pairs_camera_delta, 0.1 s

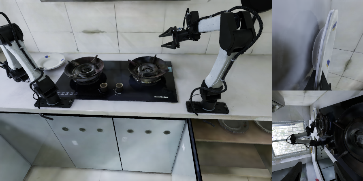R 146 -279 911, -93 14 34, 33 73 60, 56. L -628 -145 1090, 26 -38 89, 2 -92 -40, 6. Camera 997, -3 -75 -66

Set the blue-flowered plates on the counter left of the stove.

R: position x=+0 y=+0 z=+0 rotation rx=+0.1 ry=+0.0 rz=+0.0 grip=+1 | L: position x=-2 y=+0 z=+1 rotation rx=+0.1 ry=-0.7 rz=+0.8 grip=+30
